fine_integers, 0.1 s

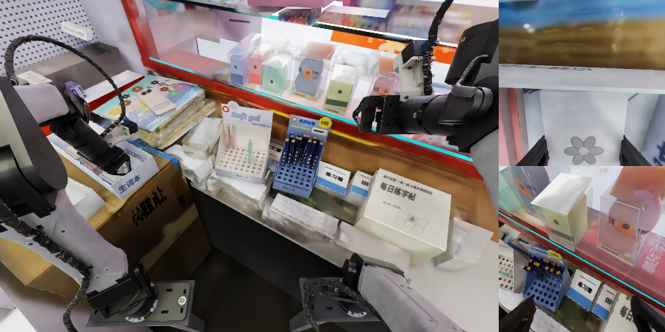R 277 -276 196, 82 0 -58, 0 -100 0, 93. L 314 358 -8, 17 -10 -98, -51 -86 0, 65. Camera -82 2 454, 65 -2 -76, -2 -100 1
27681,-27580,19641,27843,13,14460,9319,31365,35833,-803,29647,-8195,3011,6461

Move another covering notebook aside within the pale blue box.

27681,-27578,19650,27840,16,14464,9320,31800,36424,2059,29648,-8196,3014,5783
